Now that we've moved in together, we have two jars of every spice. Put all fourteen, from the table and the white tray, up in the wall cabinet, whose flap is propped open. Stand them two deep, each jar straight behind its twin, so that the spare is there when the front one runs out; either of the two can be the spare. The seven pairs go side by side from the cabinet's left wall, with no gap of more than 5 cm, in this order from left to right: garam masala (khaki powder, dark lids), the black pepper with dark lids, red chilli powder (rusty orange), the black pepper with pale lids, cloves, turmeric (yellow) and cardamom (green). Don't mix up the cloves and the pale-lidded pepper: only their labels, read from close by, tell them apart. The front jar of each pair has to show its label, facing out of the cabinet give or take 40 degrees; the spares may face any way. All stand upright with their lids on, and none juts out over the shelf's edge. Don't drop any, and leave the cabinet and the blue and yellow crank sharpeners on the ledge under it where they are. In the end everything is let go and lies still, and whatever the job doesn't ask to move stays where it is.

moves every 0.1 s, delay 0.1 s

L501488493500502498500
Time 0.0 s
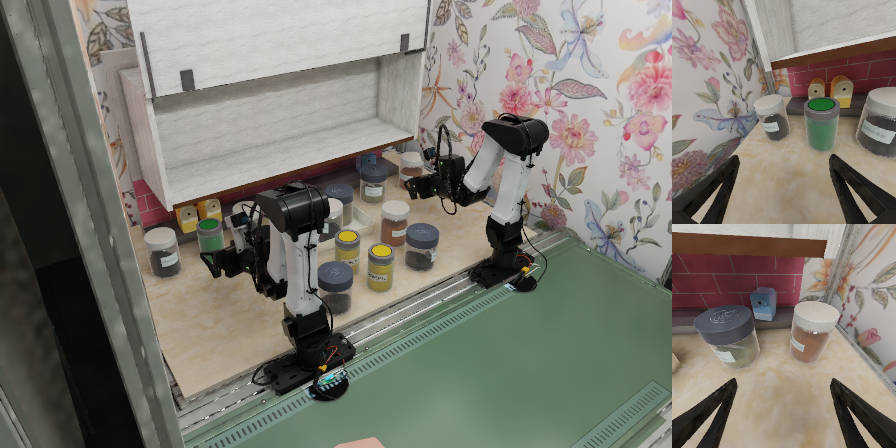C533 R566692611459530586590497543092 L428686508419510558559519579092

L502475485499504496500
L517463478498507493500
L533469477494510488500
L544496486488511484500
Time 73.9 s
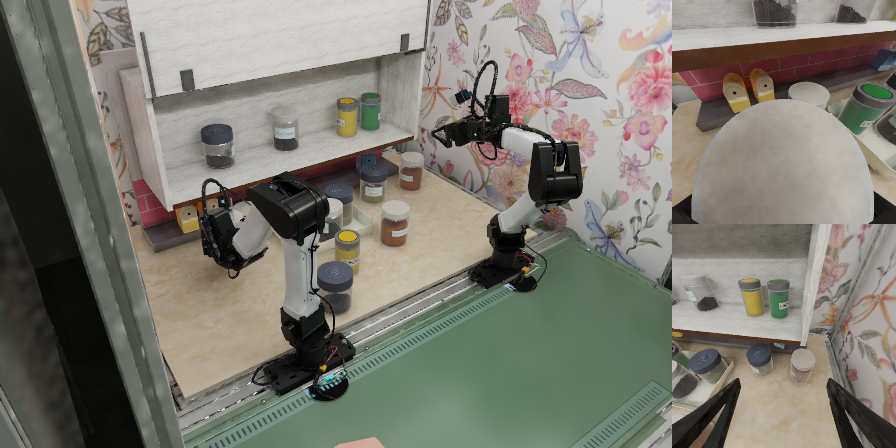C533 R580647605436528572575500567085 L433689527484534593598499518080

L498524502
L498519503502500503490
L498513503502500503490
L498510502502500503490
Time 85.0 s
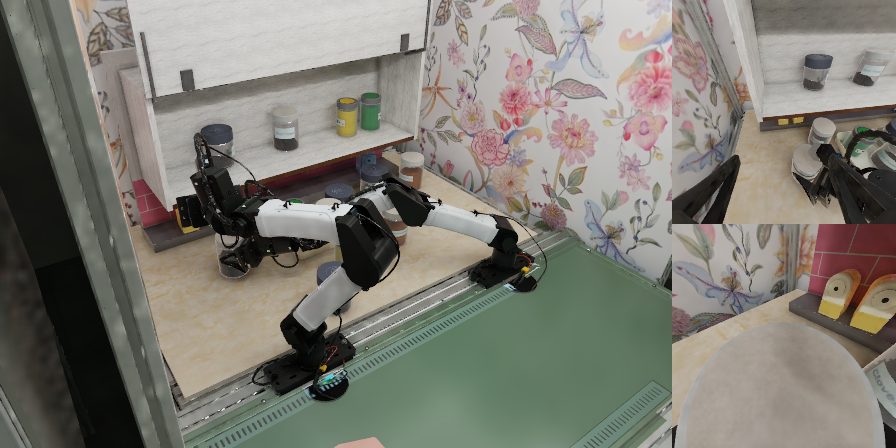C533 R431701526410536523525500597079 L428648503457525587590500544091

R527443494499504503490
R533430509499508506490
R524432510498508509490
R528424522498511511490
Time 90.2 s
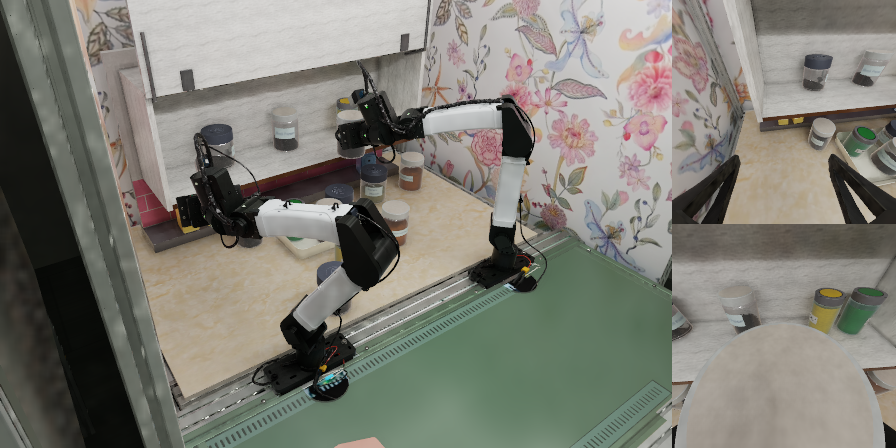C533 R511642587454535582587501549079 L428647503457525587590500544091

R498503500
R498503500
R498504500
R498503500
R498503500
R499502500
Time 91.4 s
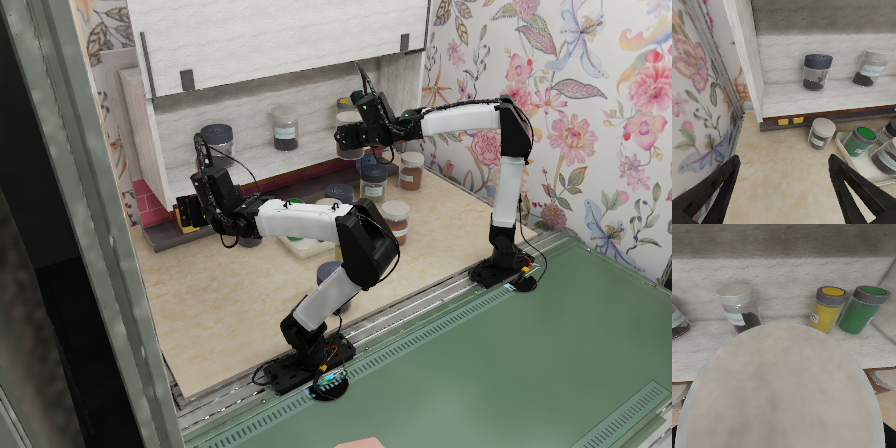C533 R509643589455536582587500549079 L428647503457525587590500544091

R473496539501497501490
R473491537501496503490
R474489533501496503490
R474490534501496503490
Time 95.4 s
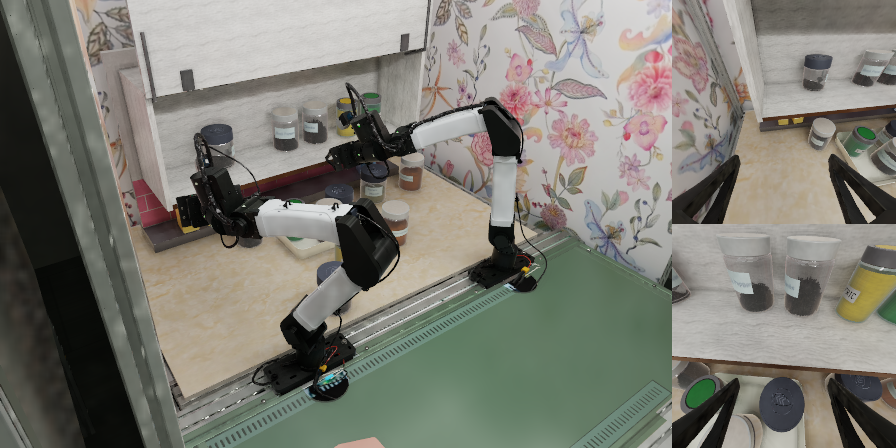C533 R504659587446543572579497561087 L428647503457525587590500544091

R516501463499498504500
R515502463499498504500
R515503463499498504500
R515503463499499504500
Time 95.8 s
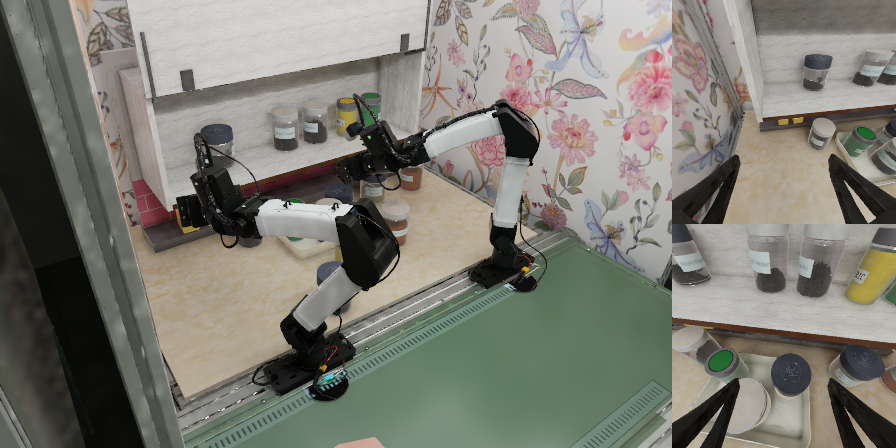C533 R509663574442544568575497566087 L428647503457525587590500544091

R515504463499499504500
R516505463499499504500
R516507464499499503500
R516508464499499503500
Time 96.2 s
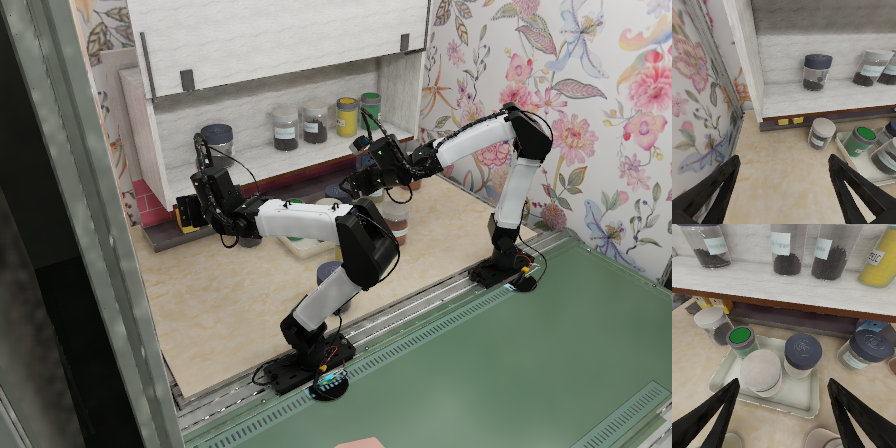C533 R513667561438546564571498571087 L428647503457525587590500544091

R516508464499498502500
R517509466498499502500
R518509466498499501500
R519511466498499501500
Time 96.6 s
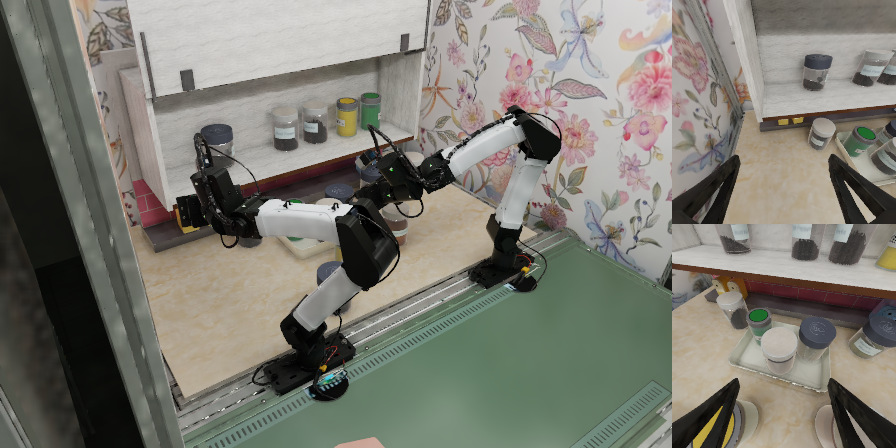C533 R517671548433546558566499575087 L428647503457525587590500544091

R519513466499499500500
R520515466499499500500
R519515467499499499500
R520514469499500500500
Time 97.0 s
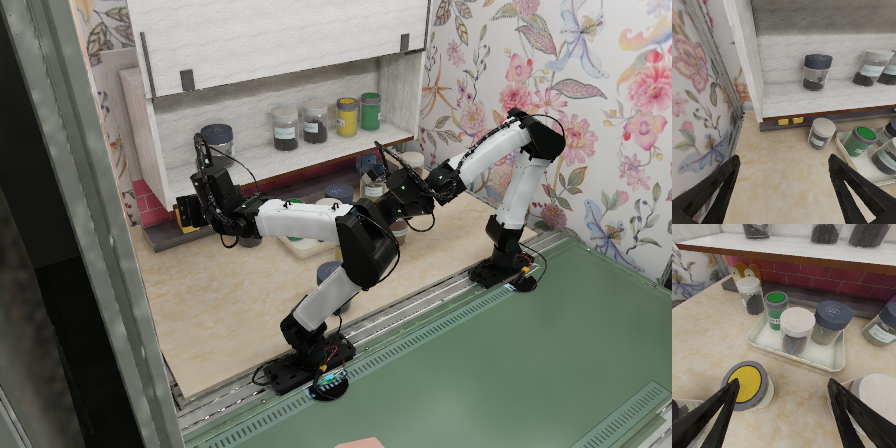C533 R521677534430548552560500580087 L428647503457525587590500544091

R519513470499500500500
R519514473500500500500
R517513477500501499500
R516513482501502499500
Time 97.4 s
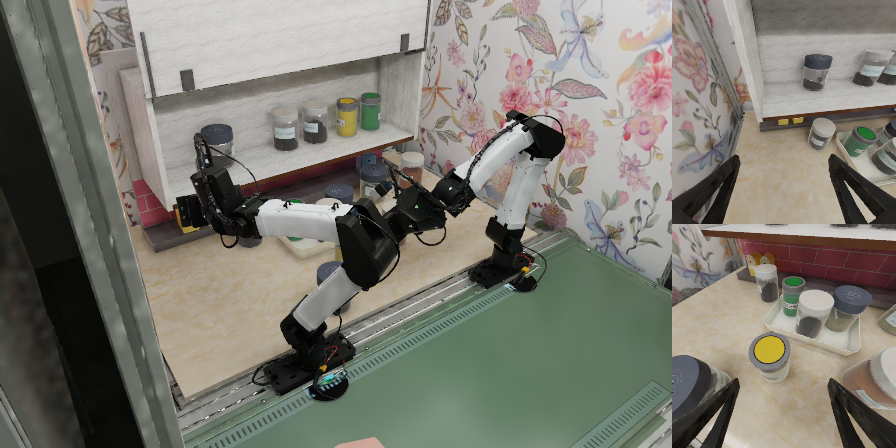C533 R525680522427550547555502584087 L428647503457525587590500544091

R512510492502503499500
R511509495502503499500
R510508496502503499500
R510508494503502498500
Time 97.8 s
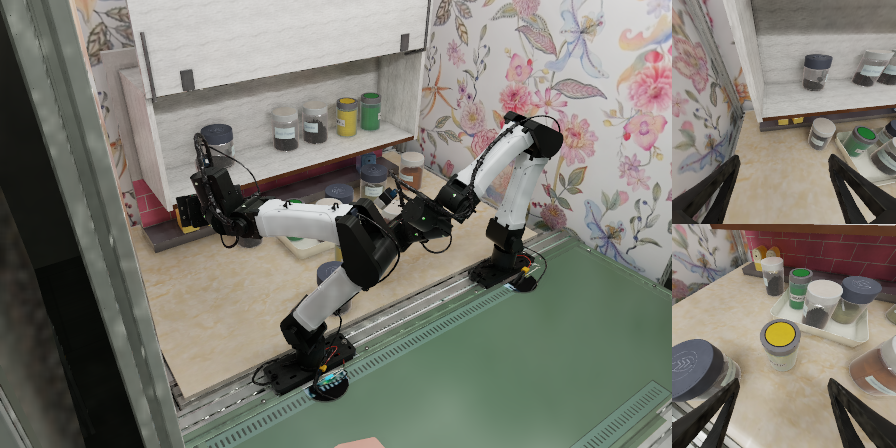C533 R527683516426551545553503584087 L428647503457525587590500544091

R510508495503502498500
R509506497503502498500
R508505498503502499500
R508505497503502499500
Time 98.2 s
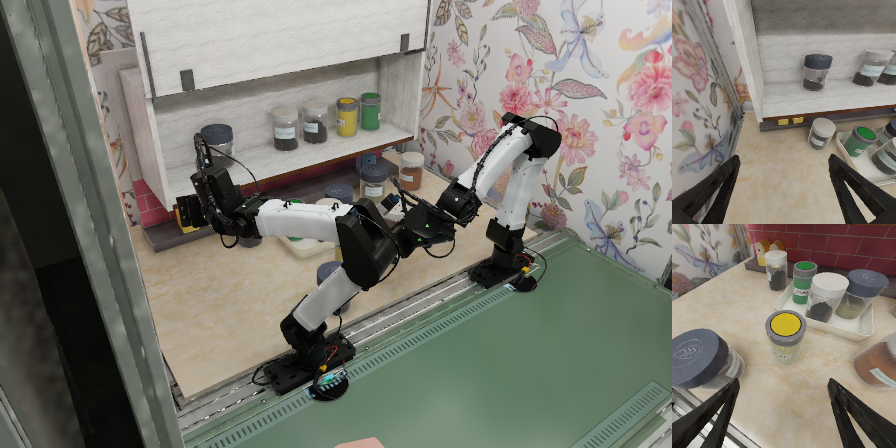C533 R528685513426552543552503585087 L428647503457525587590500544091

R508505497503502499500
R507503500503502499500
R506501503503503500500
R505500504504503500500
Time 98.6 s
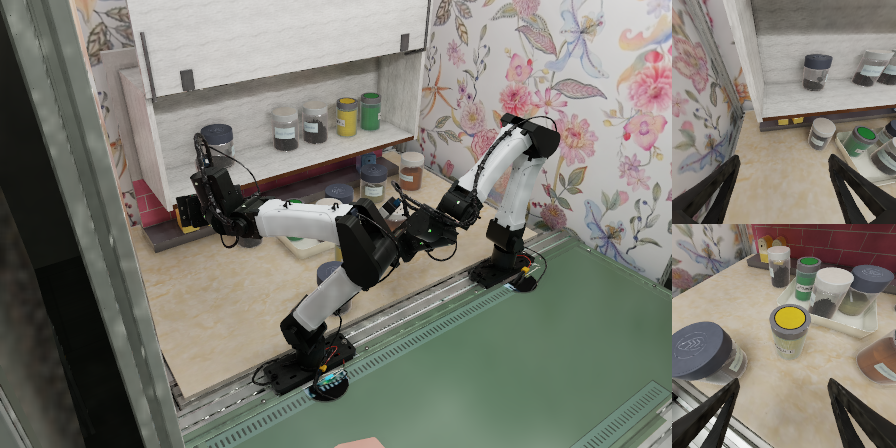C533 R529686511426553542551503586087 L428647503457525587590500544091

R505500504504503500500
R505500504504503500500
R505500504504503500500
R504500504503502500500
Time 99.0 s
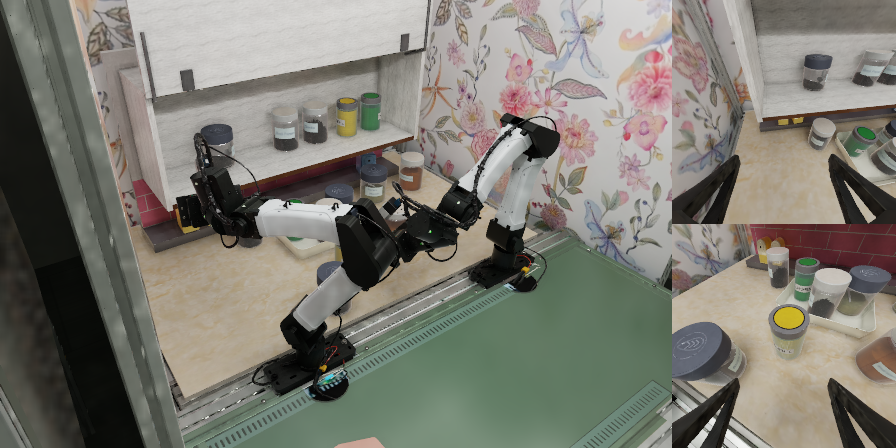C533 R530686511427552544552502585087 L428647503457525587590500544091

R503500503
R502500502
hold
hold
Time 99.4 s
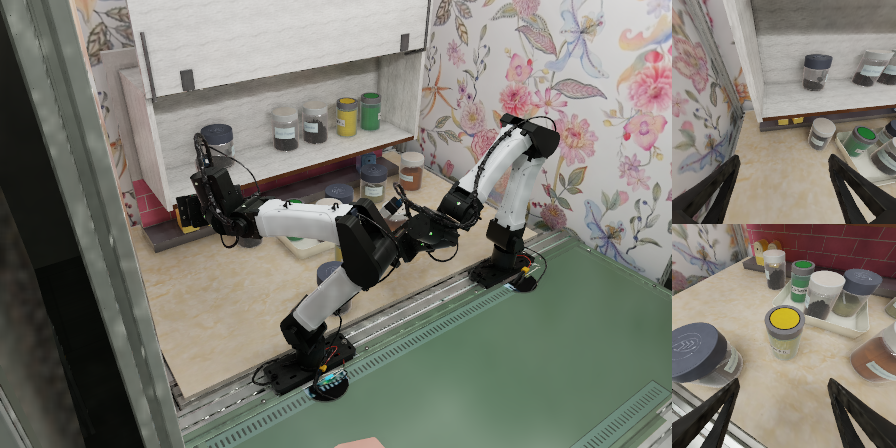C533 R530686512427551546554500584087 L428647503457525587590500544091

hold
hold
R490508507
R479516515
R471520518
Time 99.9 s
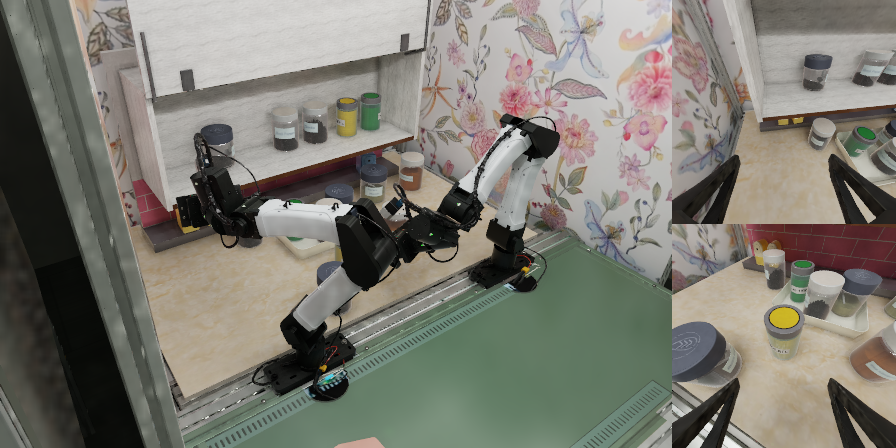C533 R530687513428551547554499584087 L428647503457525587590500544091

R465519517
R460514510497496502500
R458512509496495503500
R457511509496495504500
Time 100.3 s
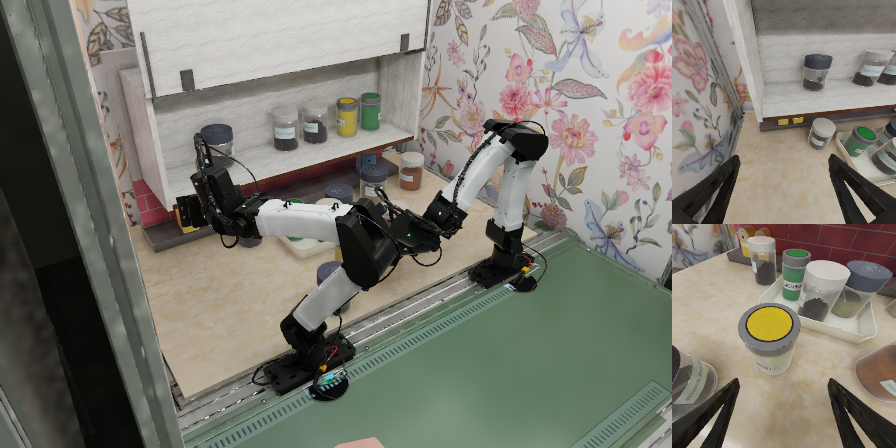C533 R523696522431552551557495582087 L428647503457525587590500544091

R456507508496495505500
R455504507496494507500
R460500504496494507500
R467499504497495506500
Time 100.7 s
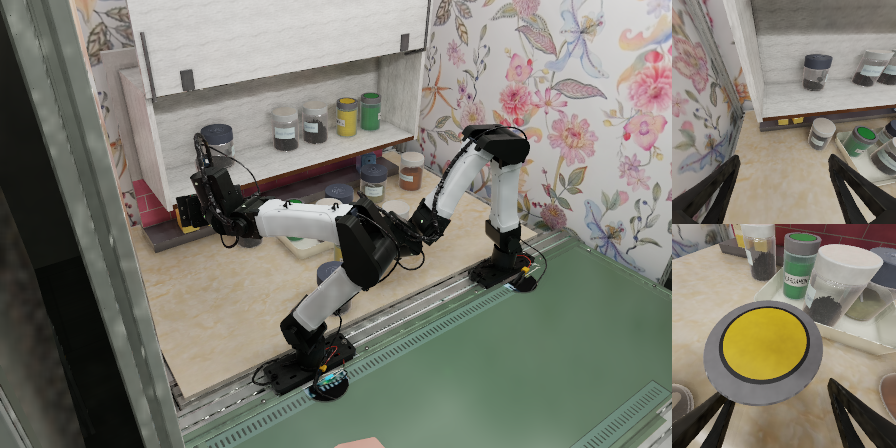C533 R514703527432553550557496582087 L428647503457525587590500544091

R475495500497495505500
R480492497497496505500
R484491495497496505500
R485492495497497505500
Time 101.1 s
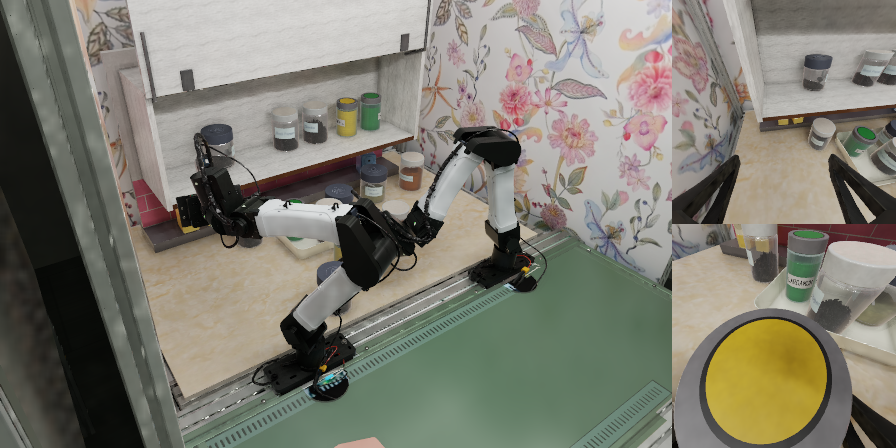C533 R510704528431553549556497583087 L428647503457525587590500544091

R486493496497497504461
R487493496498497504461
R489494498498497503480
R492494498499498503481
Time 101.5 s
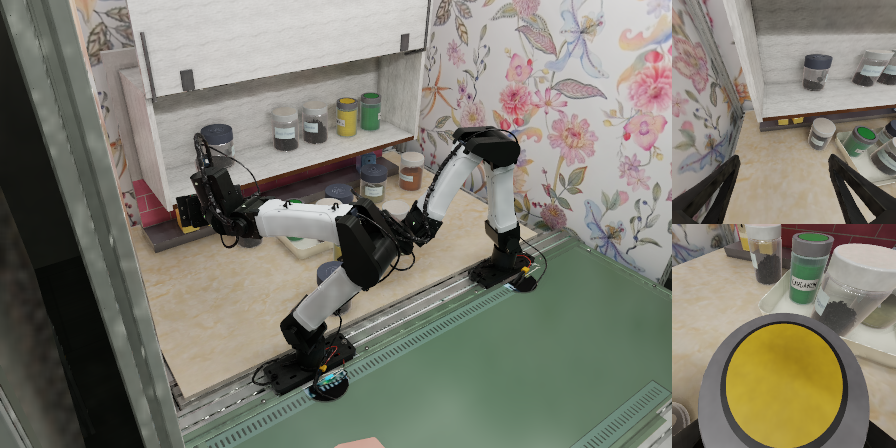C533 R508704528429552547555498584068 L428647503457525587590500544091

R493494498499499503481
R495494498499500503481
R499487496499500503490
R503479494499501503490
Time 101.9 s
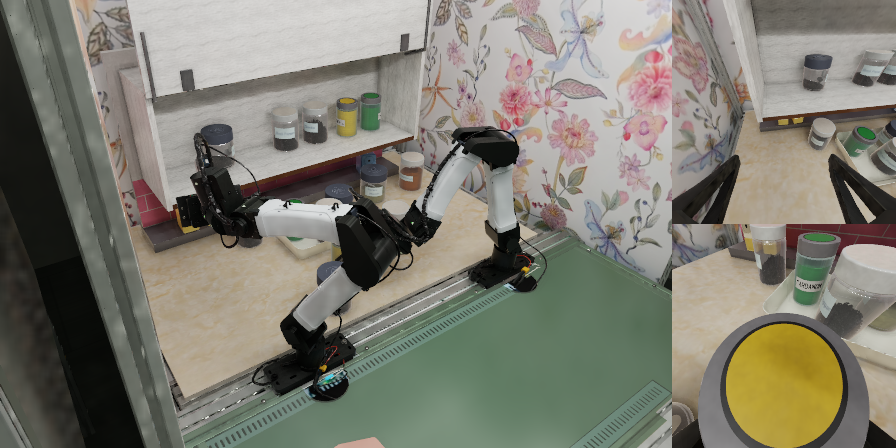C533 R507703527428553546553499585068 L428647503457525587590500544091

R504466495500501503490
R503453497500501503490
R504445504500502503490 L507502502501501500500
R506445512 L514505504
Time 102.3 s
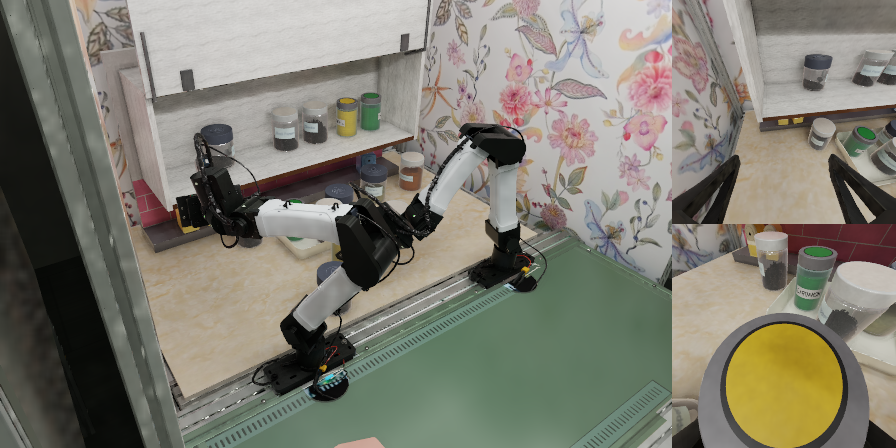C533 R507696526427552545553500585068 L428647503457525587590501544091

R509464513 L513505503
R514472519501501498490 L519509505500500500500
R516474523502501496490 L525513507500500499500
R517468525502501497490 L532517510500501499500
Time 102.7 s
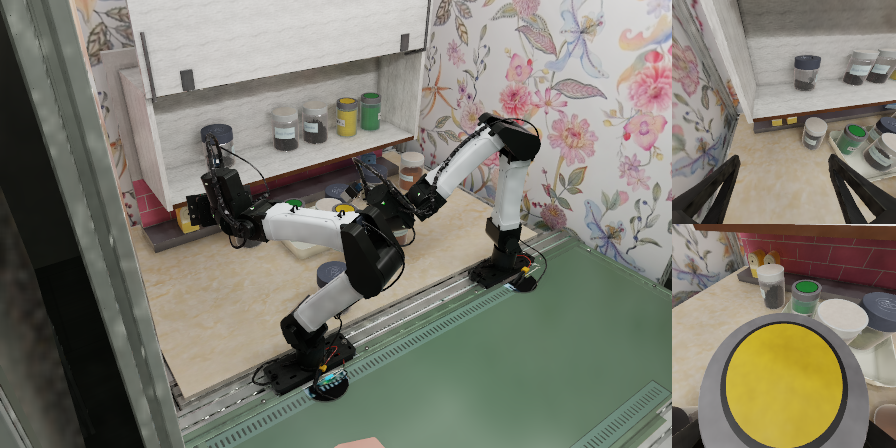C533 R507685530427551545553502584068 L435648505461524589592502540091

R516465525 L532516509501500499500
R514466523 L530516509501498499500
R513470523 L528516509500497498500
R513473523 L528516509500496498500
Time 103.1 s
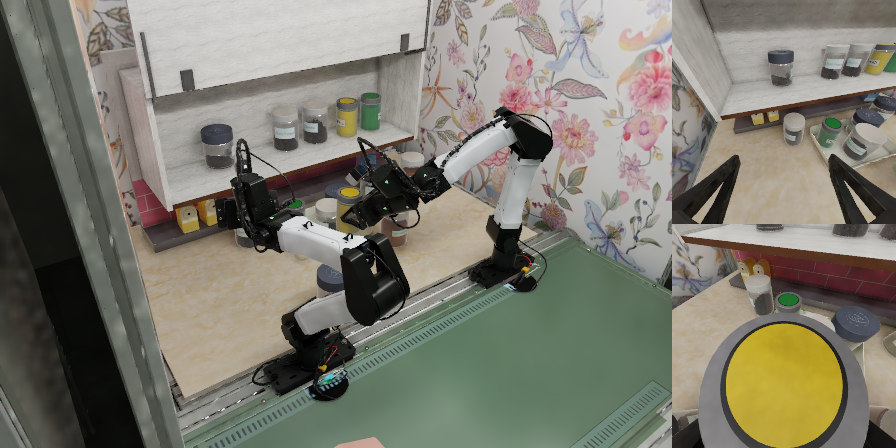C533 R511677538428552547555501584068 L450653510469523592595501532091

R513473523 L526516508500495498500
R513473522 L525517507501495499500
R512472522501500501490 L523516507501494499500
R512473522 L523515508501494499500
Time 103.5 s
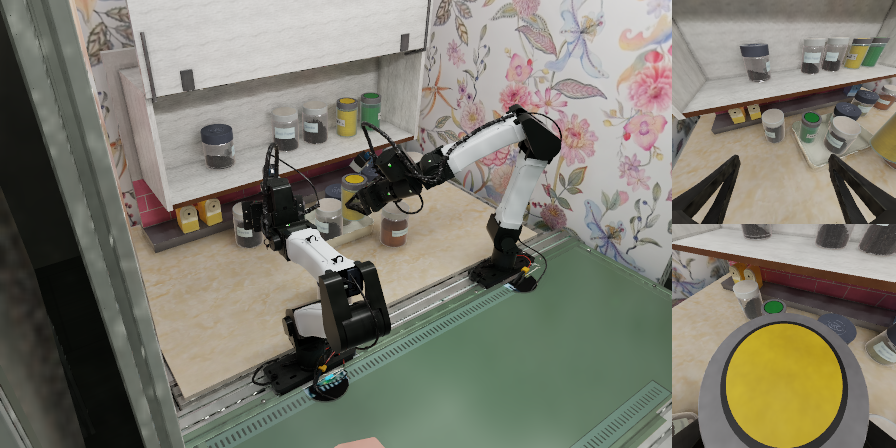C533 R514672547430553547556500583068 L464658515474524594597501526091

R511473522 L522513509502494499500
R513474523 L522514509502493499500
R513473524 L522515509502493499500
R512472523501498503490 L522514510502493499500
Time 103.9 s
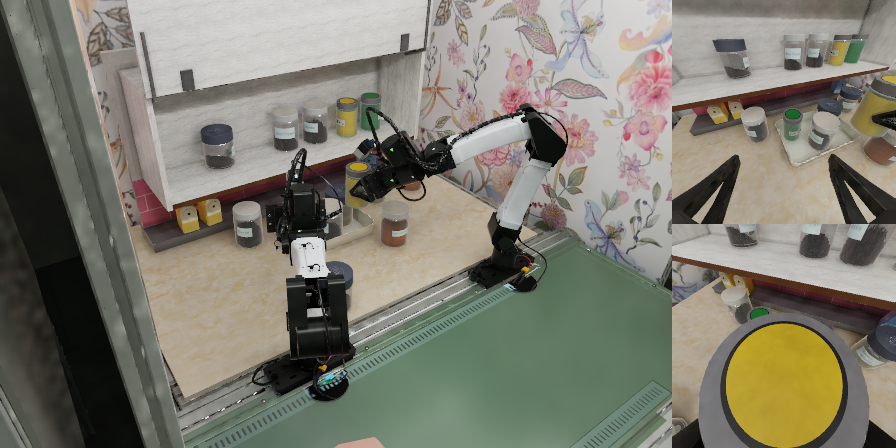C533 R517667556431554549557499582068 L478663518479523595598501521091

R512472522501498503490 L521513510502493499500
R512473522501498503490 L522512510503493499500
R512473521501498503490 L523512510504494499500
R512473522501498503490 L524513509504494499500
